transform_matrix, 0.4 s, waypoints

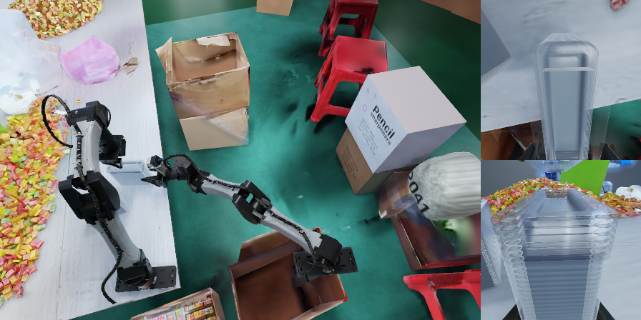R 383 335 68, 9 100 -3, 100 -9 -3, 47. L 387 388 178, 2 0 -100, 100 -7 2, 48. Camera -146 -20 990, 52 -3 -86, -9 -100 -2
right matrix: 0.028 0.995 0.094 0.383 0.027 -0.094 0.995 0.335 0.999 -0.025 -0.030 0.068; gripper: 0.047
left matrix: 0.070 0.997 0.018 0.387 0.998 -0.070 0.002 0.388 0.004 0.018 -1.000 0.178; gripper: 0.048

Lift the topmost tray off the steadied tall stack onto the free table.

right matrix: 0.020 0.995 0.094 0.383 0.027 -0.094 0.995 0.336 0.999 -0.017 -0.029 0.070; gripper: 0.070
left matrix: 0.072 0.997 0.017 0.382 0.997 -0.072 -0.005 0.387 -0.003 0.017 -1.000 0.182; gripper: 0.046
